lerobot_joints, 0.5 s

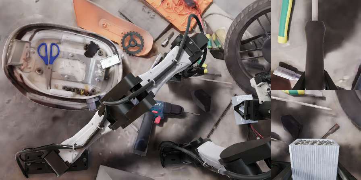R joints -60 79 65 -74 -14 -63, 151 -410 142, 24 8 -97, 7 -100 -6, 65. L joints -52 139 125 -71 5 45, 298 -164 48, -1 -12 -99, -99 12 0, 29. Camera 48 154 884, 21 -22 -95, -5 -98 21
{"right_j1.pos": -60.2, "right_j2.pos": 79.0, "right_j3.pos": 65.3, "right_j4.pos": -73.9, "right_j5.pos": -13.7, "right_j6.pos": -63.3, "right_grip.pos": 71, "left_j1.pos": -51.6, "left_j2.pos": 139.1, "left_j3.pos": 124.9, "left_j4.pos": -71.1, "left_j5.pos": 5.3, "left_j6.pos": 45.3, "left_grip.pos": 32}

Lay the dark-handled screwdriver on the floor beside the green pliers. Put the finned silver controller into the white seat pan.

{"right_j1.pos": -60.2, "right_j2.pos": 79.0, "right_j3.pos": 65.3, "right_j4.pos": -73.9, "right_j5.pos": -13.7, "right_j6.pos": -63.3, "right_grip.pos": 26, "left_j1.pos": -52.0, "left_j2.pos": 141.0, "left_j3.pos": 121.2, "left_j4.pos": -66.9, "left_j5.pos": 6.8, "left_j6.pos": 46.8, "left_grip.pos": 0}
